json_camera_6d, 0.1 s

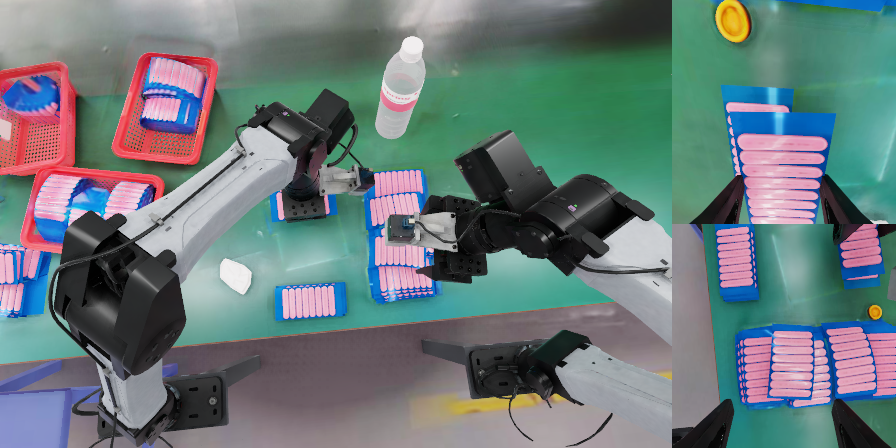R 131 34 578, -46 23 86, 2 -96 26, 72. L -54 -40 683, -1 24 97, 13 96 -24, 56. Camera 700, 0 -26 -97
{"right": {"position": [0.131, 0.034, 0.578], "rotation": [-0.890, -0.136, -0.435, 0.017, -0.964, 0.265], "gripper": 0.072}, "left": {"position": [-0.054, -0.040, 0.683], "rotation": [0.992, -0.123, 0.041, 0.129, 0.962, -0.240], "gripper": 0.056}}

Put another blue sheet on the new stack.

{"right": {"position": [0.154, 0.020, 0.574], "rotation": [-0.822, -0.114, -0.558, -0.051, -0.961, 0.272], "gripper": 0.072}, "left": {"position": [-0.055, -0.003, 0.656], "rotation": [0.994, -0.101, 0.044, 0.109, 0.958, -0.266], "gripper": 0.052}}
